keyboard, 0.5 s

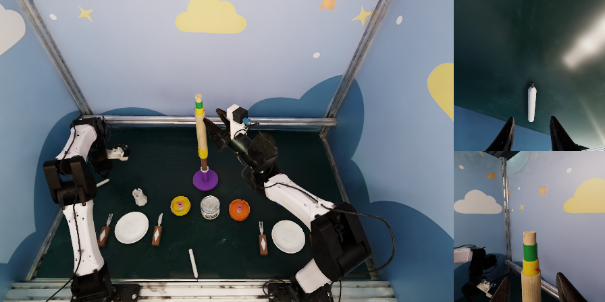R -30 479 527, -70 -31 65, 68 -1 73, 49. L -493 822 557, -17 98 -13, 61 0 -80, 42. Camera 885, 2 77 64, 100 -2 0

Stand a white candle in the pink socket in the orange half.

L> a1 f25 s2 e1
